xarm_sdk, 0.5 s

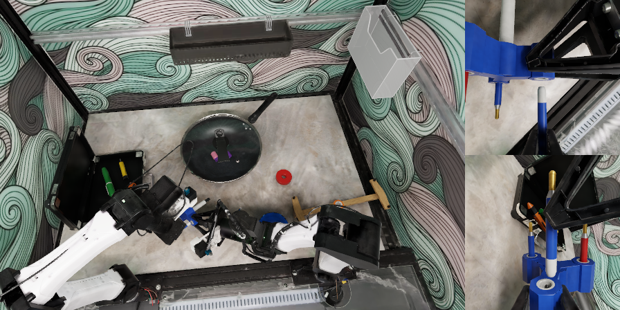R 161 76 140, 39 89 -26, 54 0 84, 24. L 126 126 179, 5 -25 -97, -70 -70 14, 7. Camera -116 -31 968, 52 -2 -86, -9 -100 -3
right.set_servo_cartesian([161.2, 76.2, 140.2, 107.0, -28.7, 148.0])
right.set_gripper_position(219)
left.set_servo_cartesian([125.9, 126.2, 178.7, 171.8, -12.1, -43.6])
left.set_gripper_position(62)

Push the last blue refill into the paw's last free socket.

right.set_gripper_position(0)
left.set_servo_cartesian([130.1, 122.0, 174.2, 172.3, -11.4, -43.4])
left.set_gripper_position(0)
